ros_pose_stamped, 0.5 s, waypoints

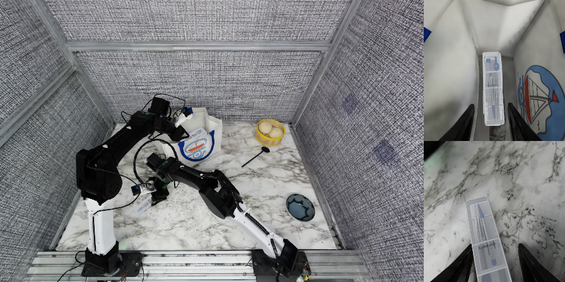R 252 223 14, -31 55 -77, 87 49 0, 61. L 508 74 176, 39 -53 -75, -80 -59 0, 46. Camera -58 -56 795, 64 0 -77, -1 -100 0
right_pose: {position: {x: 0.2518, y: 0.2227, z: 0.0138}, orientation: {x: -0.475, y: -0.813, z: -0.169, w: 0.292}}
right_gripper: {position: 0.0614}
left_pose: {position: {x: 0.5079, y: 0.0740, z: 0.1759}, orientation: {x: 0.835, y: -0.421, z: 0.315, w: 0.160}}
left_gripper: {position: 0.0464}

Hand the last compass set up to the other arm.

right_pose: {position: {x: 0.2496, y: 0.2139, z: -0.0123}, orientation: {x: -0.486, y: -0.816, z: -0.142, w: 0.279}}
right_gripper: {position: 0.0000}
left_pose: {position: {x: 0.5065, y: 0.0728, z: 0.1759}, orientation: {x: 0.834, y: -0.422, z: 0.316, w: 0.165}}
left_gripper: {position: 0.0472}
